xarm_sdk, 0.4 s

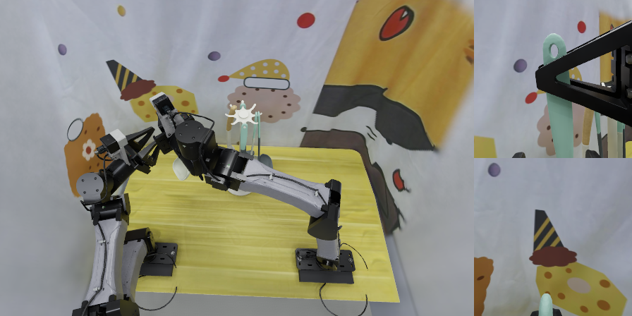R 249 201 467, 78 62 -2, 62 -78 8, 8. L 222 229 413, 69 -65 31, -67 -74 -6, 41. Camera -165 0 926, 54 1 -84, 4 -100 1
right.set_servo_cartesian([248.9, 201.3, 467.3, 102.0, -85.1, 116.7])
right.set_gripper_position(73)
left.set_servo_cartesian([222.3, 229.1, 413.0, -11.2, -71.8, 148.7])
left.set_gripper_position(376)

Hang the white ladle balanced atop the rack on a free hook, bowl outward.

right.set_servo_cartesian([250.0, 203.5, 463.6, 101.3, -85.0, 117.2])
right.set_gripper_position(0)
left.set_servo_cartesian([221.1, 228.6, 416.5, -11.9, -71.4, 149.2])
left.set_gripper_position(370)
